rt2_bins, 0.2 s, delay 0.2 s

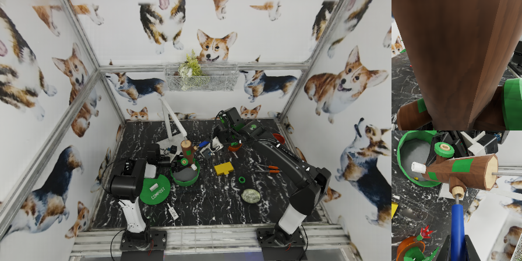R 341 5 284, 38 56 -73, 46 58 68, 15. L 333 104 132, 8 -99 -7, -99 -9 5, 50. Camera -129 70 893, 66 -1 -75, -2 -100 -1

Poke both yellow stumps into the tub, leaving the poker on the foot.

0 128 128 128 128 128 128 254 128 128 128 128 128 128 149
